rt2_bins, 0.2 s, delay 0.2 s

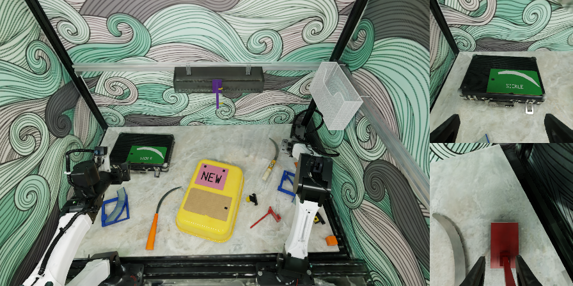R 559 -451 47, 62 -23 -75, -33 -94 1, 31. L 338 324 228, 91 1 -42, 0 -100 -1, 91. Camera -126 -55 908, 64 0 -77, -1 -100 0

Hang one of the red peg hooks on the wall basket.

0 128 127 129 128 127 129 255 128 128 128 128 128 128 0
